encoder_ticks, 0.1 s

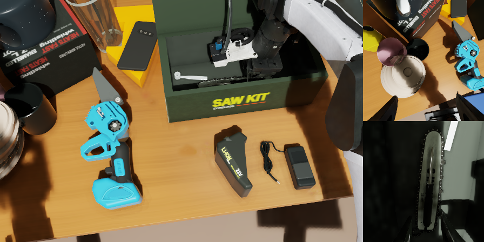R joints 18 140 127 -74 -11 -81, 455 -125 64, 0 21 -98, 99 14 3, 37. L joints 26 76 94 -86 17 35, 253 373 295, 45 -10 -89, -21 -98 1, 74. Camera -1 -1 711, 45 4 -89, 3 -100 -4
2248,3636,3490,1207,1927,1131,37,2347,2913,3112,1067,2244,2450,74

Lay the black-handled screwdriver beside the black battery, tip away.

2245,3644,3482,1211,1916,1121,36,2347,2913,3112,1067,2244,2450,74
